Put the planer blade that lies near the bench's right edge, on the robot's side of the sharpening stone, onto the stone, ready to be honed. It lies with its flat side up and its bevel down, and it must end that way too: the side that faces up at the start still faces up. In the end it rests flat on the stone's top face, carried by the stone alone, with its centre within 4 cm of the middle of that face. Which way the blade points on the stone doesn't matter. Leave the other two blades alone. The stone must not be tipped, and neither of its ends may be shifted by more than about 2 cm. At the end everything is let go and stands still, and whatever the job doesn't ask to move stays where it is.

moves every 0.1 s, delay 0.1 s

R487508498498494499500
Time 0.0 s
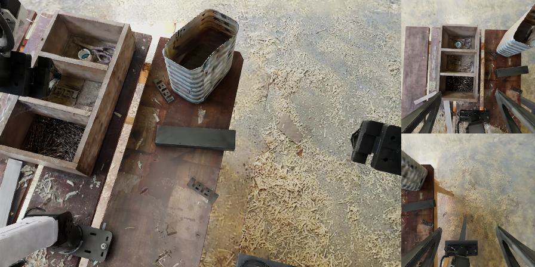C571 R576623287511589545597499477092 L426623320508588547598501482092

R475517497495488498500
R478513497496489498500
R476512497497488496500
R473515496497486495500
R474514496497486496500
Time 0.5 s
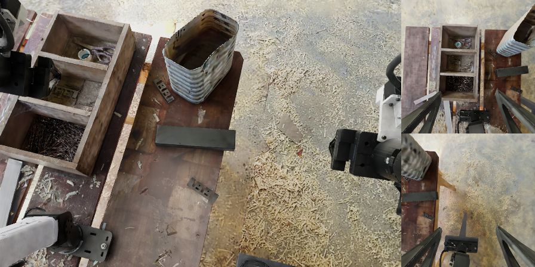C571 R566631286504592539600499492092 L426623320508588547598501482092

R474515497497486495500
R471517497496484495500
R474516497496486495500
R475516497497486495490
R473518497497485495490
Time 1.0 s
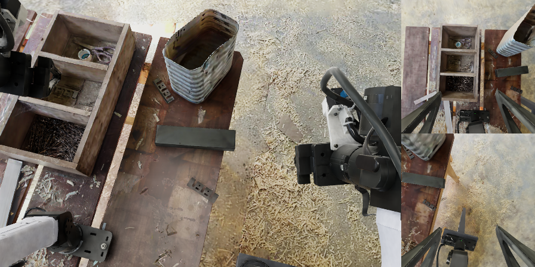C571 R554639285500595532599496512087 L426623320508588547598501482092

R476516497497487496495
R475517497496486496494
R472520497496485496494
R475518498496486496500
R475521498495486496494
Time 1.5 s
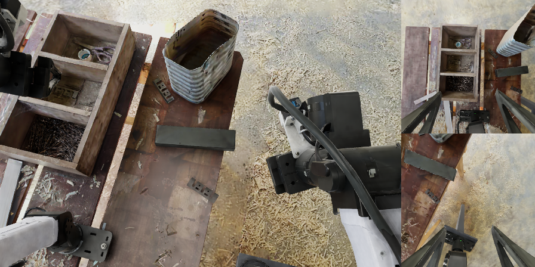C571 R542647282497597525594494533077 L426623320508588547598501482092

R472523499495485496494
R475522498495486496500
R475523498495486496494
R473524498495484496494
R476522498496486496500
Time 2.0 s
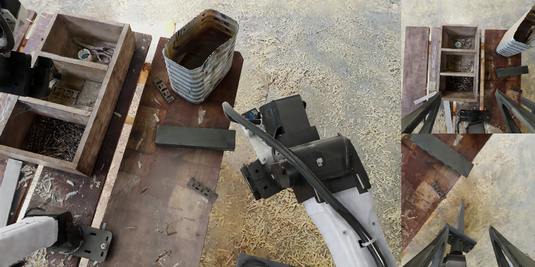C571 R531656281497599517586494551066 L426623320508588547598501482092

R475524497495485496494
R472525497495484496494
R476523498495485497500
R476526497494485497494
R473527497494483497494
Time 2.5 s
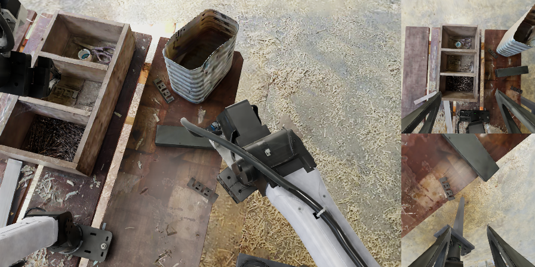C571 R522665281498600509575496566057 L426623320508588547598501482092

R475525496495484497500
R475527495494484497494
R476526495495484498495
R476526495494485498500
R480523495496489499500
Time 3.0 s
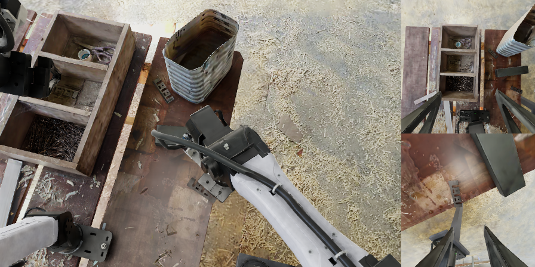C571 R512676280502600501560498580049 L426623320508588547598501482092

R482519496498493500500
R485516496498496501500
R488514495498498501500
R489513495
R489511495
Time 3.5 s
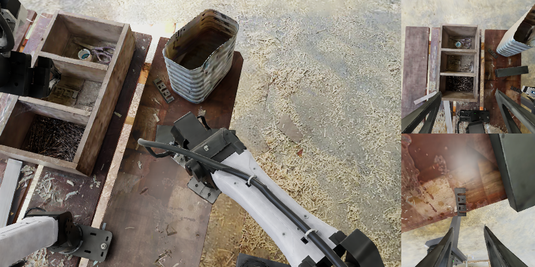C571 R508682280502600501556498583049 L426623320508588547598501482092

R490510495
R490510496
R490511495
R491509495
R494506495
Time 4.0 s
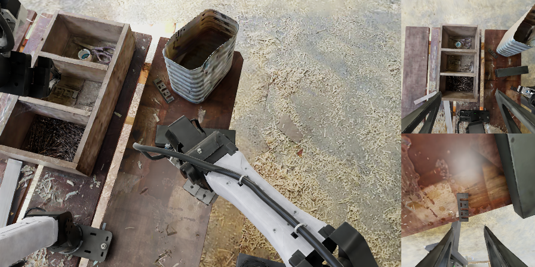C571 R505685279502600500555498583049 L426623320508588547598501482092

R495504496
R495504497
R495504497
R495504497
R495504497
R495504496
R496503496
R497501497
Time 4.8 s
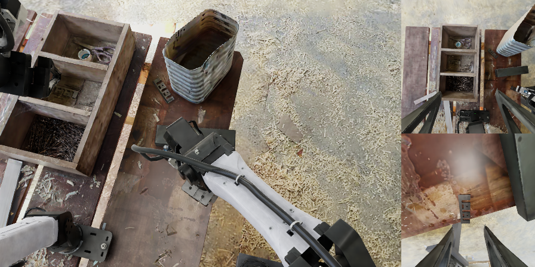C571 R505686279502600500555499583049 L426623320508588547598501482092

R498501499
R498501499
R498501499
R498501499
R498501499
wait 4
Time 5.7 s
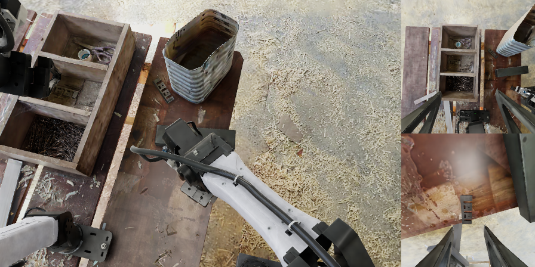C571 R504686278501600499555500583049 L426623320508588547598501482092

hold
R497508499
R495515498
R497513497
R499513497
R499512499
R500513499
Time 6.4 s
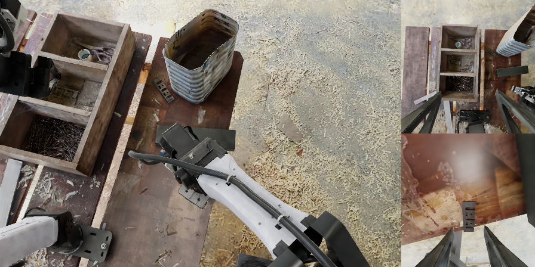C571 R502691278501600500555500583049 L426623320508588547598501482092

R501512498
R501509499
R501508500
R501506500
R501505500
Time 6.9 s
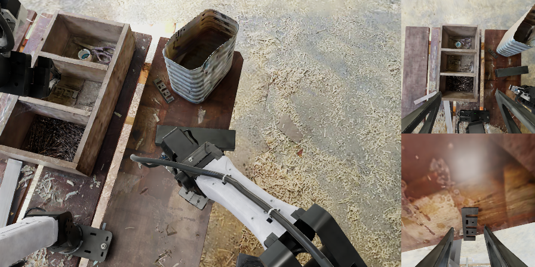C571 R502696278501600499555500583049 L426623320508588547598501482092

R501505500
R500505500
R501506500
R501506500500499499495
R501506500500499499495
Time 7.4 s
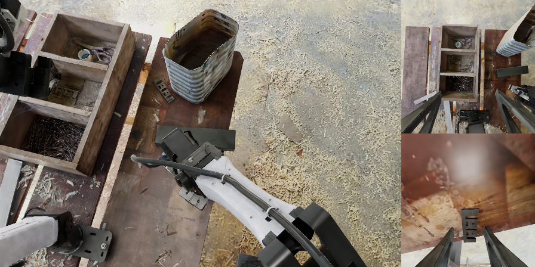C571 R503696278501600500556499583047 L426623320508588547598501482092

R500506499499499500492
R500506498499499500492
R500506497498499500492
R500505496497499500492
R500505495497499500492
